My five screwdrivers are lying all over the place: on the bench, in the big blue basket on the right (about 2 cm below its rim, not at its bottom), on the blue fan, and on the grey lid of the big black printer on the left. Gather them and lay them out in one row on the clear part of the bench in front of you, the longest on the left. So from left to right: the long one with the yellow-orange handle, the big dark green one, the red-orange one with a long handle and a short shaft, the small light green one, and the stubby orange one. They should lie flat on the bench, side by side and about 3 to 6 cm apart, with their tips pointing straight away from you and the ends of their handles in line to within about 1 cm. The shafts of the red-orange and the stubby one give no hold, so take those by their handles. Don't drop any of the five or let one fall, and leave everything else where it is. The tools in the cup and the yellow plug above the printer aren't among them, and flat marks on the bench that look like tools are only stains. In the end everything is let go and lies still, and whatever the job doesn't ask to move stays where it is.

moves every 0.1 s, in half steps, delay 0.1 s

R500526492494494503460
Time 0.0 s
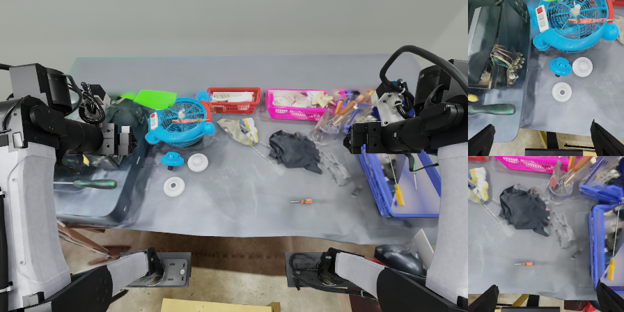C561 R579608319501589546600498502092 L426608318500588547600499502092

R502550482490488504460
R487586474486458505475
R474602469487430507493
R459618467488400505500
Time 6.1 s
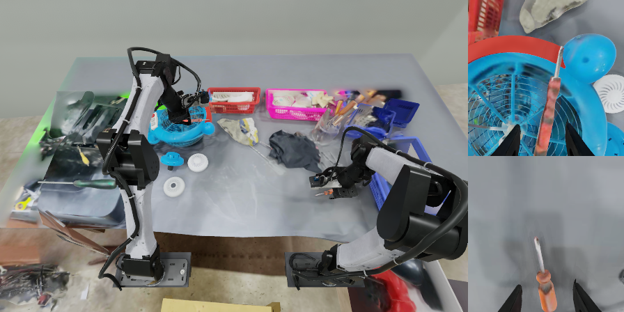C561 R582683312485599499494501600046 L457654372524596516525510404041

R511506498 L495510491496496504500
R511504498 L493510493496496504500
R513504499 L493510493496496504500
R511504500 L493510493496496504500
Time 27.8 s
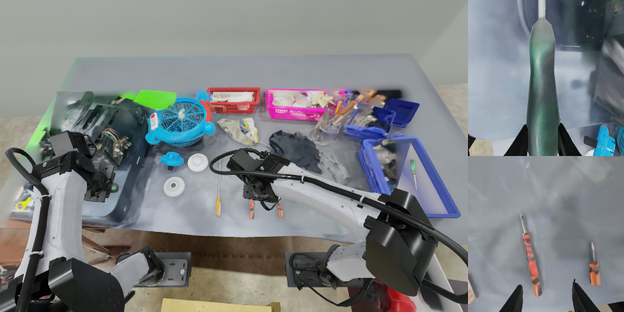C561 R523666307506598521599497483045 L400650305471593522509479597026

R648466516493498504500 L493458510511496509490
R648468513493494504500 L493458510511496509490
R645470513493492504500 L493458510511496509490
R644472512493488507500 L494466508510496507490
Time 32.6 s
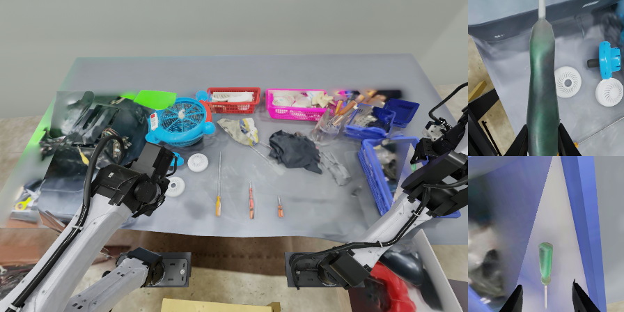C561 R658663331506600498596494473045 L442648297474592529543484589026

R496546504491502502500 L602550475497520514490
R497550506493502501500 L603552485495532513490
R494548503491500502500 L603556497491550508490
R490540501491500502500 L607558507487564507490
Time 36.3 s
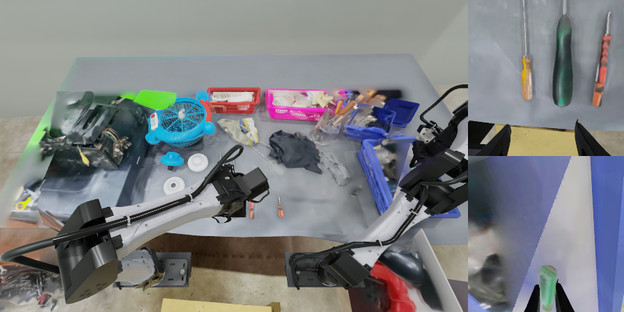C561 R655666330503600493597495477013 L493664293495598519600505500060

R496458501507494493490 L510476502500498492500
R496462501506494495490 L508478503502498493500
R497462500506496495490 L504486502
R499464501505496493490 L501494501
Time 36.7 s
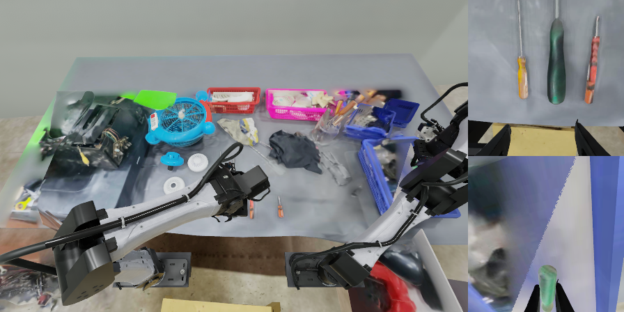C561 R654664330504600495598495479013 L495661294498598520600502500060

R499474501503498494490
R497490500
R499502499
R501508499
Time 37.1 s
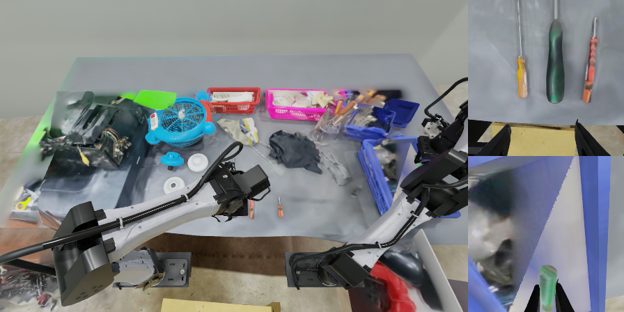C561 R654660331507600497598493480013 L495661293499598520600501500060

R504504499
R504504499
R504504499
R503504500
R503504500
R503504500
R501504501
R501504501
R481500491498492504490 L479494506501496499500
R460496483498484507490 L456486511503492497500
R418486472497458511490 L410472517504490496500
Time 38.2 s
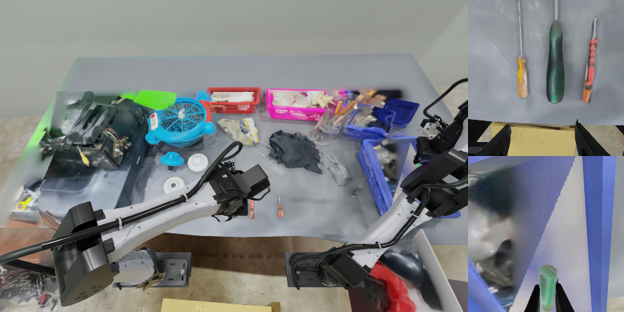C561 R653661330505600496598494481013 L494660294500598521600500502060

R391462473500436511490 L372470517503490497500
R364448476502410514490 L344470516500494503500
R352454478504392516490 L339472514500500506500
R344472472499382520490 L337474509497506508500
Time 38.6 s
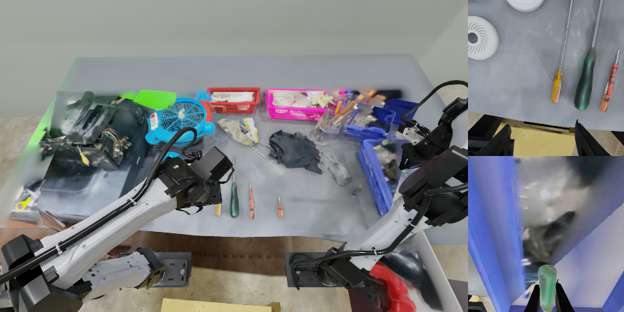C561 R635658324500600493599501513013 L473651299501597524599496515060

R341486466494376520490 L338476504494512508500
R340498459488374519490 L347478502491522508500
R341504454487372518490 L358478503491530505500
R346512451482372513490 L398476504494544503500
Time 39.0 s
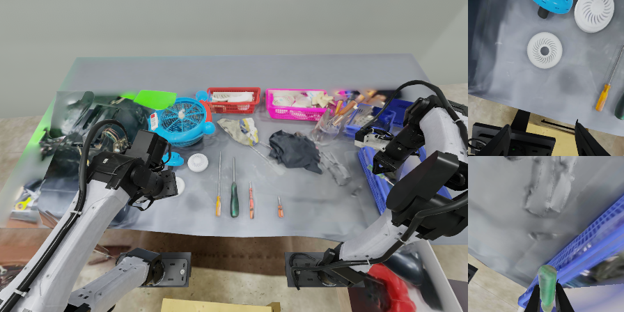C561 R608656320497599486571512569013 L444645300496598521597499524060

R352516448481374509490 L430478504496554501500
R358522446480374502490 L473490503497548500500
R366526446480378499490 L494500505497536500500
R371528448480380494490 L504504504497522497500
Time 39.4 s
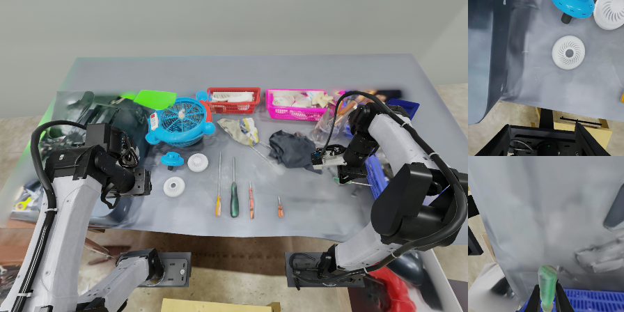C561 R580659312504597476510523597013 L431642300497598520600501508060

R373530448481382491490 L503504503497512497500
R376534448482386487490 L503504503497508497500
R380534450485388484490 L503504503499506499500
R383536453488392481490 L501504501
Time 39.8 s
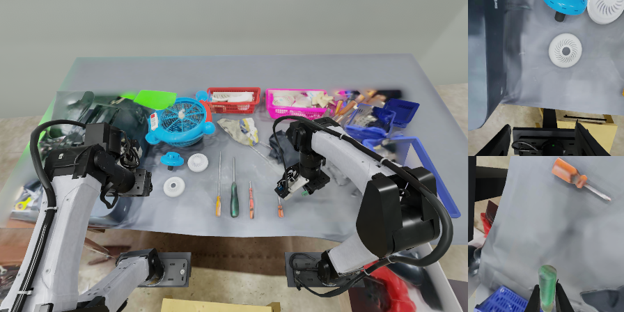C561 R558664305522595476455532584013 L432642300499598520600500503060

R386542453488392478490
R394554456487396474490
R404558461490400471490
R434560479494422476490
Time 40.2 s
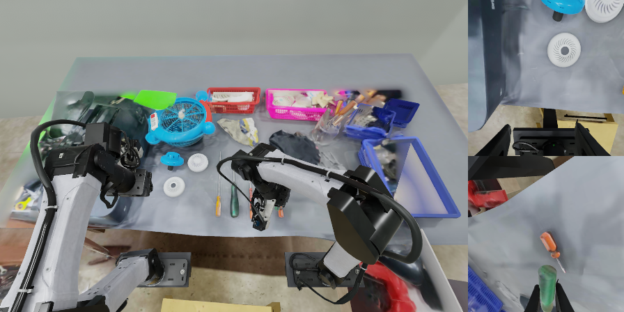C561 R533671295541591494415540535013 L432642301500598519600500501060

R458558495499442482490
R481548509503466489490
R497544511503480492490
R510530505500490492490
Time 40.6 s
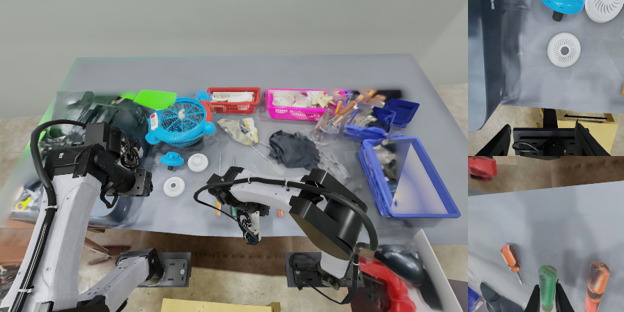C561 R523680294544589508411544510013 L432642301500598519600500501060

R520520498496494487490
R521512494496494487490
R520512495496496490490
R519510494496496490490
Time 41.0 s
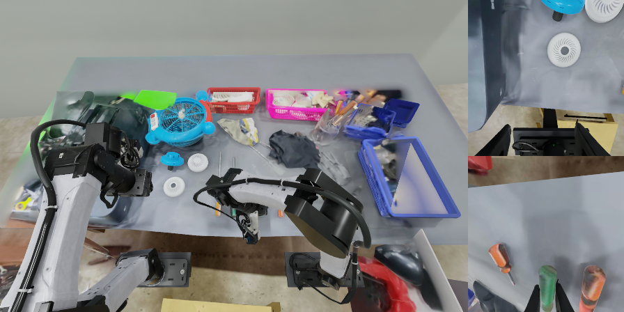C561 R522682295544589510410544508013 L432642301500598519600500501060

R519510494496496490490
R516508494498498491490
R512506495497498494490
R506502497
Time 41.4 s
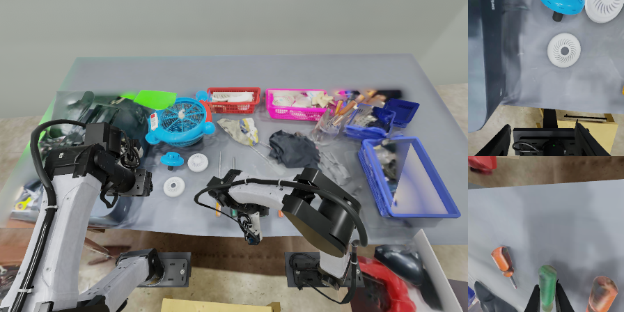C561 R524683295547588510412547507013 L432642301500598519600500501060

hold
hold
hold
R501498501
R501498504
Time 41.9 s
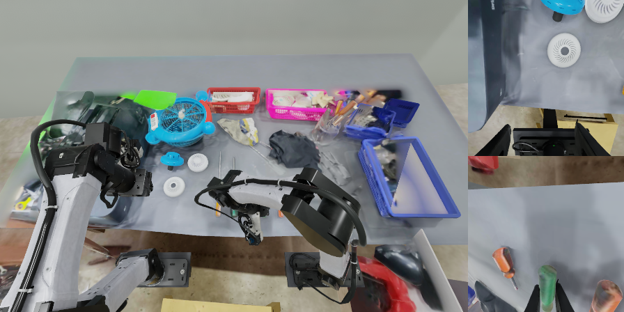C561 R525683295548587510412547506013 L432642301500598519600500501060

R500498506
R498498504
R497498506
R497498506
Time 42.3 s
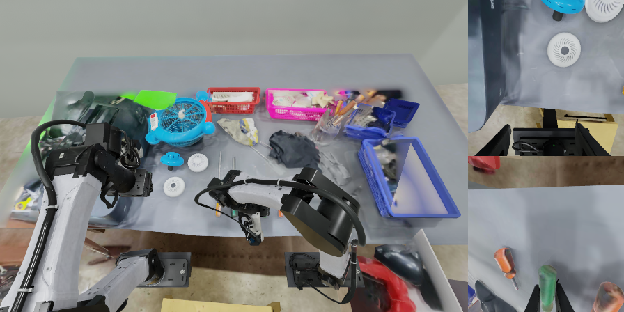C561 R525683294548587509412548505013 L432642301500598519600500501060

R497498506
R496498504
R496498504
R496498504
R496498504
R496498504
R496498504
R496498504
R497498503
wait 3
R500500500500500500530
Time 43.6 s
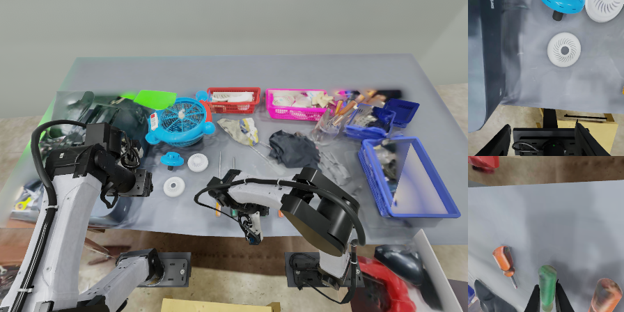C561 R524683295548587510412548505013 L432642301500598519600500501060

R500498500500500500530
R493482507504500504521
R480468516508498512500
R480432529508512514500
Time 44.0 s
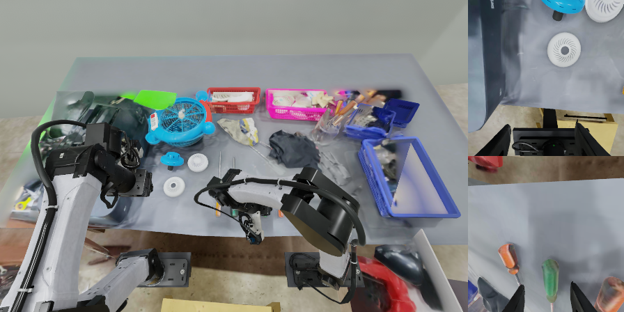C561 R525682295550586510413549505041 L432642301500598519600500501060

R486396540505526517500
R489390567500552535500
R487404583494572552500
R484424583487576566500
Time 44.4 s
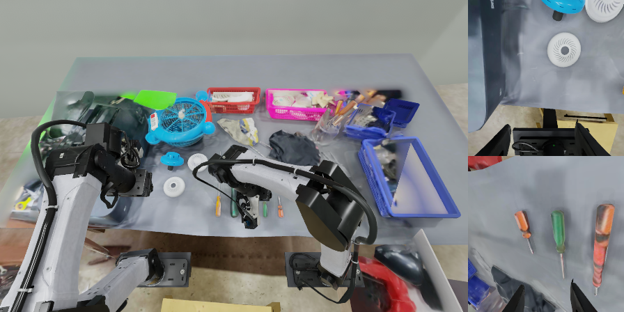C561 R524668305543590503412542520041 L432642301500598519600500501060

R471440572483572576500
R453458546480556576500
R441468527479544571500
R445484502481526550500
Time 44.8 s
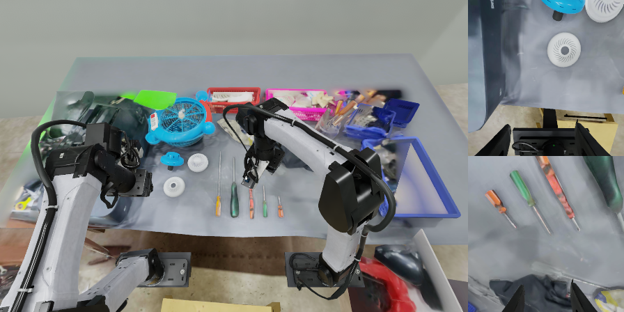C561 R523657321508599490416512553041 L432642301500598519600500501060

R455492492486514532500
R466496490489506518500
R475498493494506511500
R480500496497504508500
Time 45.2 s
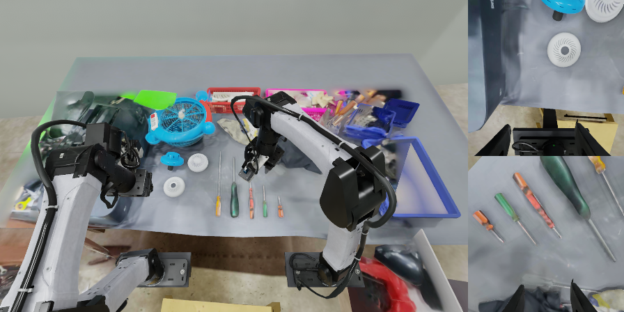C561 R519656321494599484418504558041 L432642301500598519600500501060

R485500495497504508500
R489500494497502506500
R493500495
R494500497
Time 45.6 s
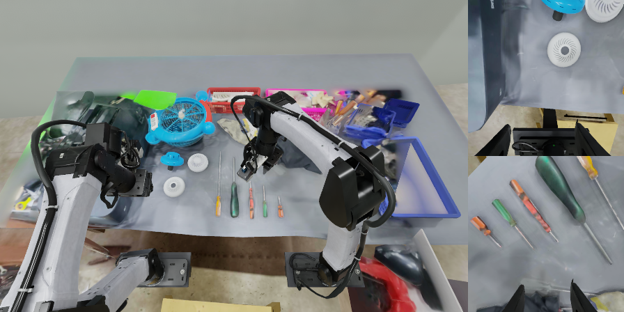C561 R517656320490598483419502559041 L432642301500598519600500501060

hold
hold
hold
hold
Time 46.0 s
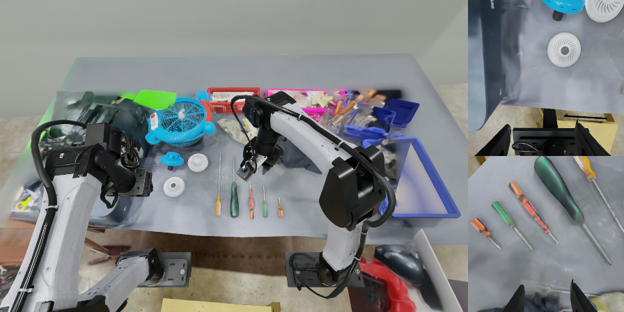C561 R517656320490598482420502560041 L432642301500598519600500501060

hold
hold
hold
hold
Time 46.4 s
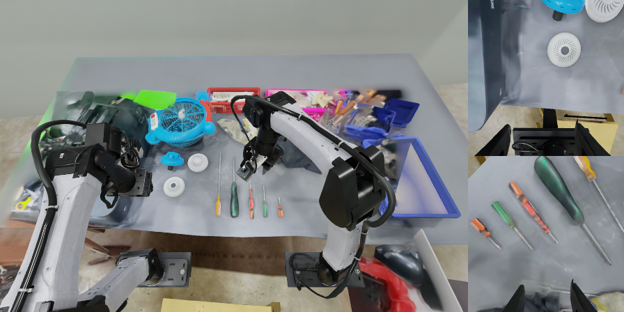C561 R517656320490598482420502560041 L432642301500598519600500501060

hold
hold
hold
hold
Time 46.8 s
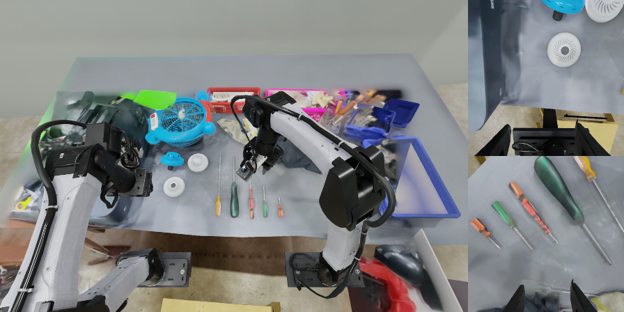C561 R517656320490598482420502560041 L432642301500598519600500501060

hold
hold
hold
hold
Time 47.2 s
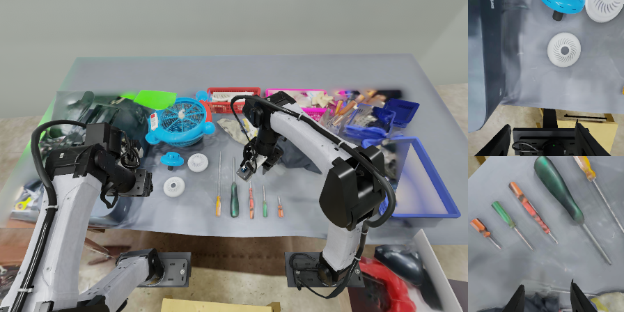C561 R517656320490598482420502560041 L432642301500598519600500501060

done
